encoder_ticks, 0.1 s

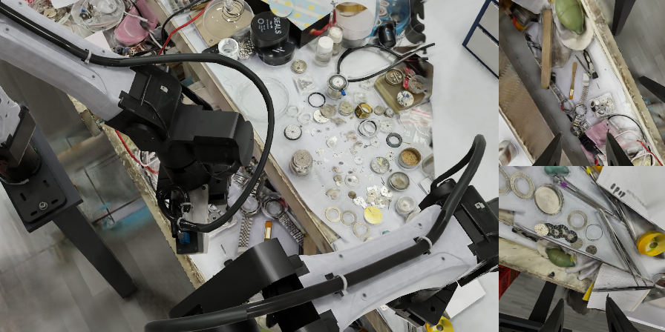R joints -8 109 85 -73 0 -28, 325 -272 85, -10 2 -100, 35 -94 -5, 39. L joints -46 93 54 -38 8 76, 208 -17 43, 7 -27 -96, -83 52 -21, 39. Camera 83 -305 823, 25 36 -90, 83 -56 0
1959,3286,3017,1222,2048,1732,39,1519,3106,2666,1620,2138,2918,39

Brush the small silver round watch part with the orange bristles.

1958,3259,3052,1217,2057,1731,40,1519,3106,2666,1620,2138,2918,39
